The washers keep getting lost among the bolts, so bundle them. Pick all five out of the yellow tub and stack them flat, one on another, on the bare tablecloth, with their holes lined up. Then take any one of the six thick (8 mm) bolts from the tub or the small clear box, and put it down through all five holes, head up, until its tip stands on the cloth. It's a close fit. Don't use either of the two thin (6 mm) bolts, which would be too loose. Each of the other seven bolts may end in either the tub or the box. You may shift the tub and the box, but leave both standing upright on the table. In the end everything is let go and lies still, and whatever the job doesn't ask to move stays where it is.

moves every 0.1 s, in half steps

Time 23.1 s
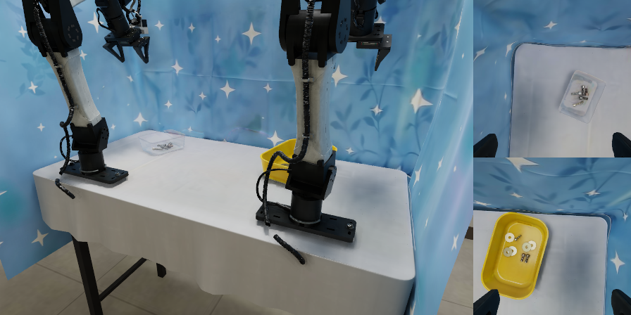C521 R573517447518588544592500462094 L414518514517589542592500462094

R495516502498504501500
R490532507496508502500
R481554511493516503488
R479560516495524502488
R481554515498528501493
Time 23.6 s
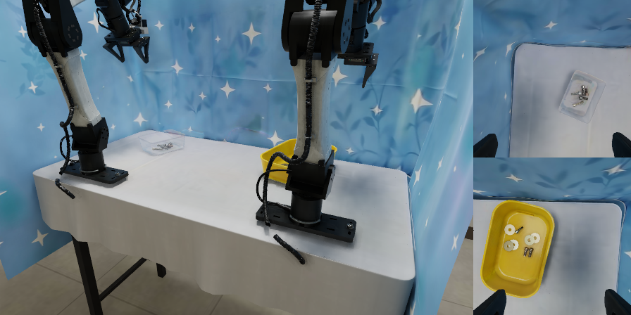C521 R568529448514592535591502459083 L414518514517589542592500462094

R485552516502532499490
R486552517503534497490
R484558518501534497495
R494534516505528496500
R494536516503530497490
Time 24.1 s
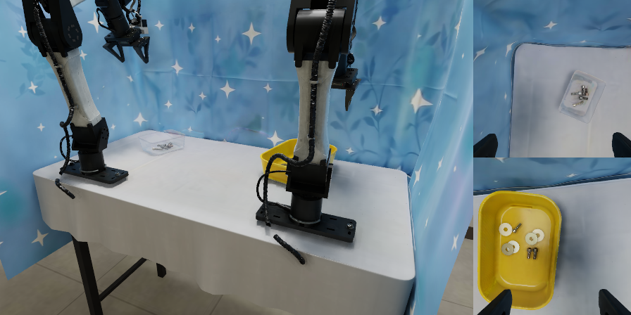C521 R563543450517595528584501446071 L414518514517589542592500462094

R493546519501530497490
R483566521496532502495
R490552516496526502500
R491554519496528500490
R489558520497530499490
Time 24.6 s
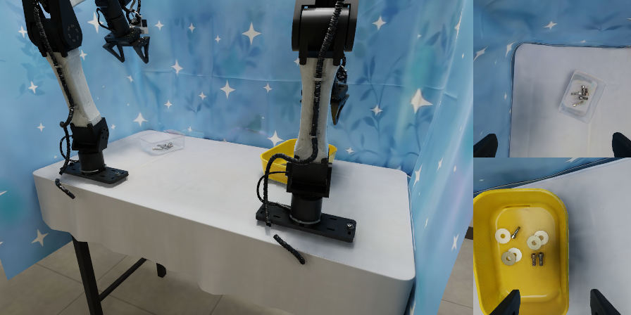C521 R559554453518596521577500436057 L414518514517589542592500462094

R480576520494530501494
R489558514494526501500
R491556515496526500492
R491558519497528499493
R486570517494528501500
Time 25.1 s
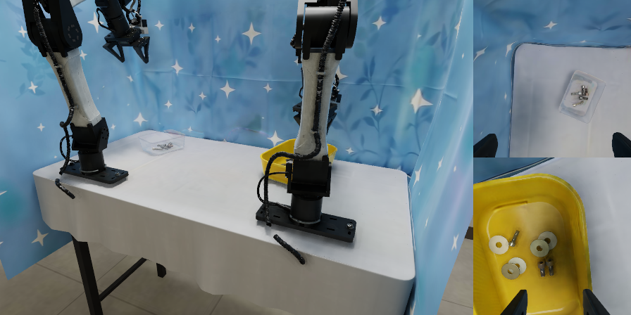C521 R555568456518598514568498426047 L414518514517589542592500462094

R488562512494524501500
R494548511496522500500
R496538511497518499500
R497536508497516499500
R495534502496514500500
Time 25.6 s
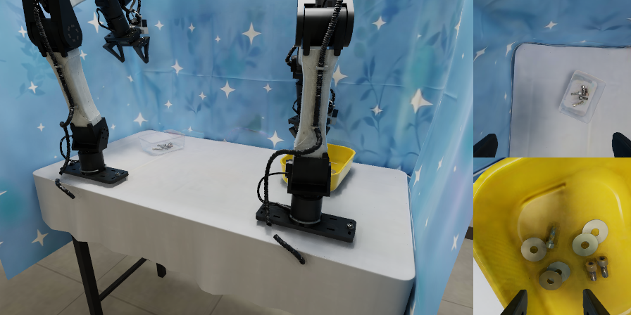C521 R553576459516598510561498421047 L414518514517589542592500462094

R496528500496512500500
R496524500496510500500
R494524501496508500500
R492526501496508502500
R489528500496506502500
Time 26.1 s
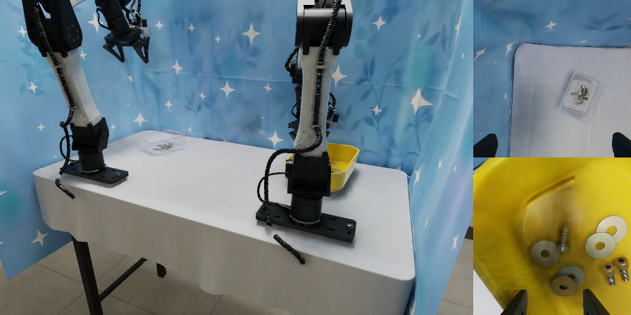C521 R554580459517598507556496417047 L414518514517589542592500462094

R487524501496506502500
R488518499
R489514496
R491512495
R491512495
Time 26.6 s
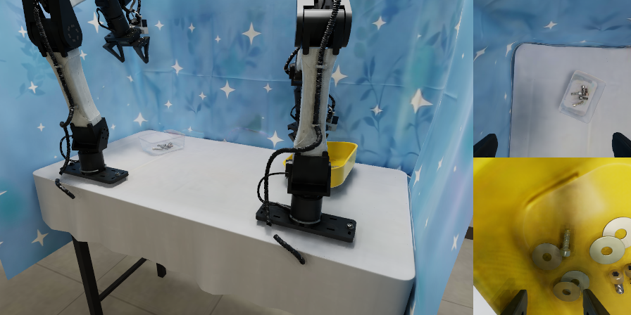C521 R553581460518598507554496416047 L414518514517589542592500462094

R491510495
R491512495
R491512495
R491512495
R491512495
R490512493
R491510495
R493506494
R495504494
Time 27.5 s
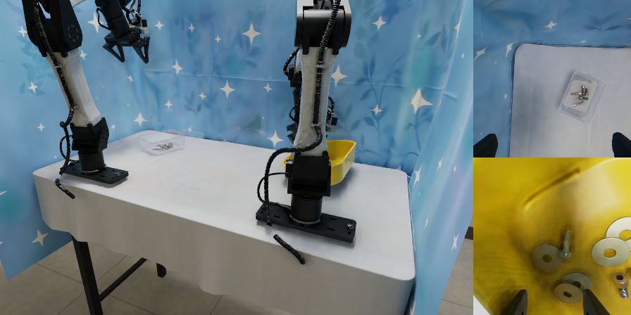C521 R553582460517598507554496416047 L414518514517589542592500462094

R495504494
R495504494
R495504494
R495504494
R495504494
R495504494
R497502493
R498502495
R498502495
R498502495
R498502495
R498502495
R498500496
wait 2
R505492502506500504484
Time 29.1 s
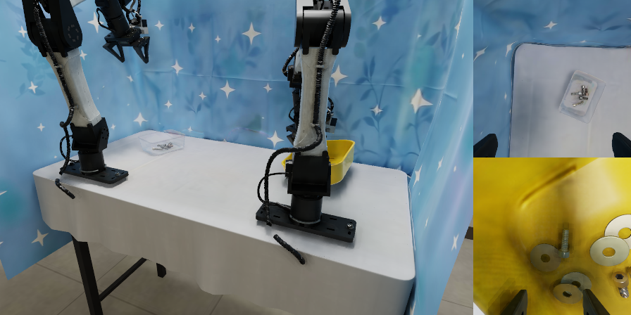C521 R552583460517598506554496416047 L414518514517589542592500462094

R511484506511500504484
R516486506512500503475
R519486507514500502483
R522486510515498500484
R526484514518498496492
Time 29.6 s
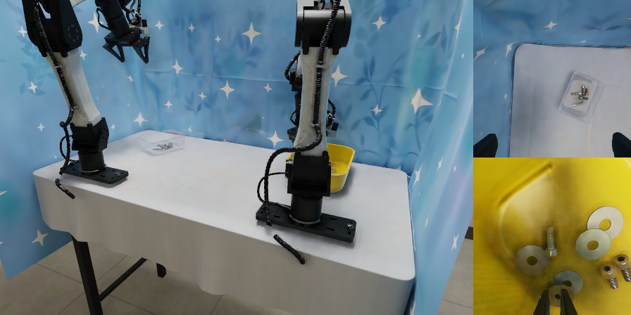C521 R552586458514599506553497415007 L414518514517589542592500462094

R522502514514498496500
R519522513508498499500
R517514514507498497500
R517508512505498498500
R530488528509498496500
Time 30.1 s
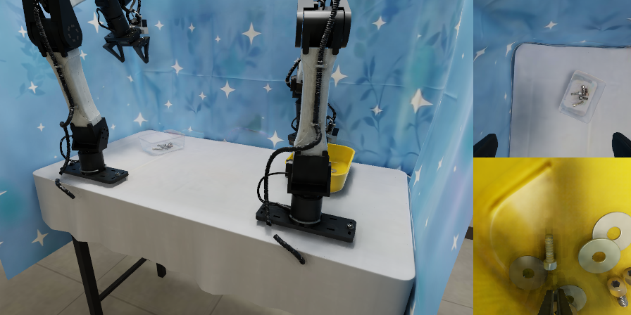C521 R553589458514599507553499415004 L414518514517589542592500462094

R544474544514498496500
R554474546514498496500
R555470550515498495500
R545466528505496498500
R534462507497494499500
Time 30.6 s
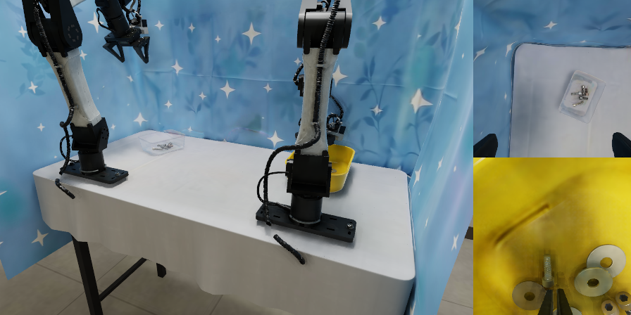C521 R559588462514598510553501415004 L414518514517589542592500462094

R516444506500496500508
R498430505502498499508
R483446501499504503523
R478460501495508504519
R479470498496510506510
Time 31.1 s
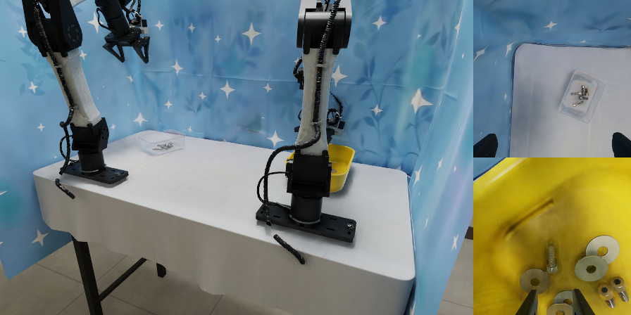C521 R557585462512599506552499415030 L414518514517589542592500462094

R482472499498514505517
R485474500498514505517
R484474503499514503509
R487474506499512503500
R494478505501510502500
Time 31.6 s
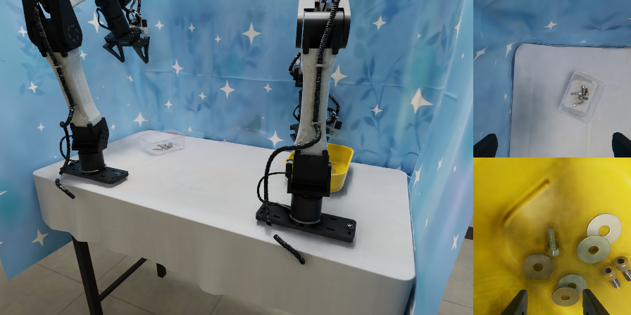C521 R553584461510599503547498412046 L414518514517589542592500462094

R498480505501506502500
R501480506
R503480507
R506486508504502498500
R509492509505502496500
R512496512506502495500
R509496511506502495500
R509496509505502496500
